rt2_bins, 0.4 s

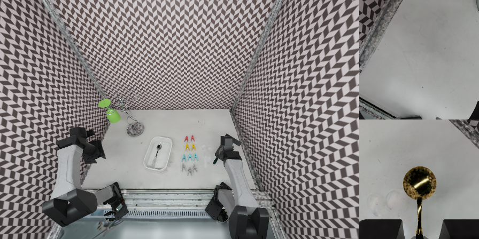R 232 -329 99, 54 -21 -81, -56 -81 -16, 9. L 174 389 176, 26 15 -95, 50 -87 0, 49. Camera -113 -88 881, 64 2 -77, 0 -100 -2

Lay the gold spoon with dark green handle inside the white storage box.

0 135 161 144 122 133 131 255 128 128 128 128 128 128 88
